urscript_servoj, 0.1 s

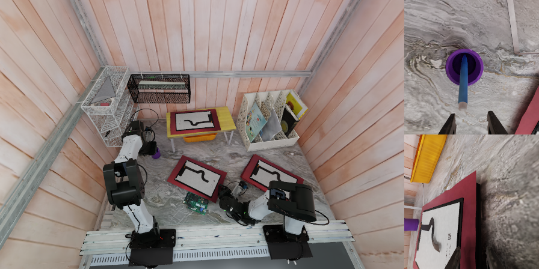R joints 70 107 24 41 46 94, 223 -31 22, 85 25 -46, -26 -57 -78, 26. L joints 11 104 81 -49 8 11, 404 353 114, 31 -9 -95, -4 -100 8, 32. Camera -104 103 896, 62 -4 -78, -4 -100 2
servoj([1.2285, 1.8603, 0.4265, 0.7111, 0.8114, 1.6383]) # right
rq_move(181) # right
servoj([0.1833, 1.8210, 1.4159, -0.8614, 0.1442, 0.1881]) # left
rq_move(165) # left

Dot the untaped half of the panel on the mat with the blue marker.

servoj([0.1873, 1.8162, 1.4184, -0.8486, 0.1224, 0.1843]) # left
rq_move(163) # left
